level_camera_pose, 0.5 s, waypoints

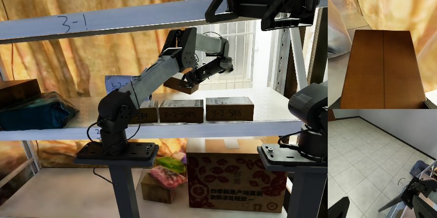R 102 -16 299, -80 42 -42, -53 -20 82, 92. L 80 206 897, -71 45 54, 57 -7 82, 79. Camera 278, -3 34 94, 100 9 0
R526496325420542458447480582092 L520551474429545554557493582079

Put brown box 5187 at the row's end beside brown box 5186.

L562541446459520589590493543073
